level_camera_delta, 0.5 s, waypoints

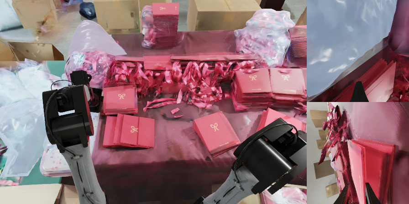R 494 663 394, 59 43 68, -29 90 -32, 25. L -245 716 619, 11 81 57, 14 -58 80, 0. Camera 749, 0 76 65, 100 0 0

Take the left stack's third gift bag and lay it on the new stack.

R479428484501497495519 L495455507505500501514
